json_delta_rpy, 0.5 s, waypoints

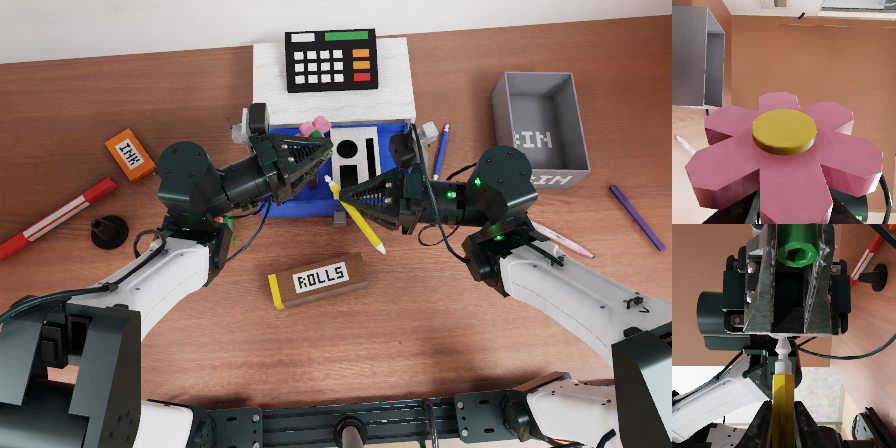R 291 -2 249, 14 99 -3, 2 -3 -100, 9. L 368 30 243, 38 -92 0, 1 0 100, 18. Camera 72 30 786, 32 -2 -95, -7 -100 0

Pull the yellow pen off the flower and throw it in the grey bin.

{"right": {"position": {"x": -10.0, "y": -2.4, "z": -1.3}, "rotation": {"roll": 0.0, "pitch": -0.4, "yaw": 1.6}, "grip": 0.00}, "left": {"position": {"x": 10.2, "y": 5.7, "z": 10.2}, "rotation": {"roll": -0.1, "pitch": -1.0, "yaw": 2.0}, "grip": 0.00}}
